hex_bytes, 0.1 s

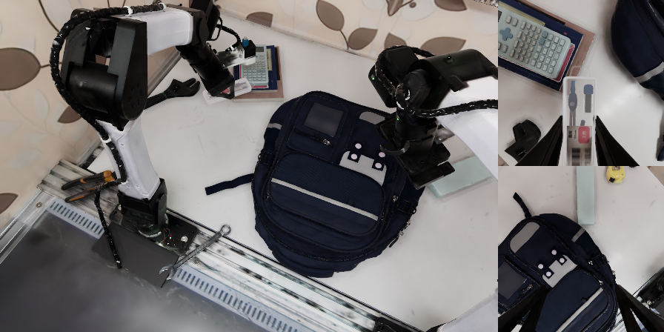R 302 520 307, 36 93 11, 33 -1 -94, 93. L -59 620 576, 36 92 14, 41 -2 -91, 39. Camera 706, 0 87 49, 100 0 0

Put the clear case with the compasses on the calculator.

8008008008008008000008807BD81285D7FF72DA40
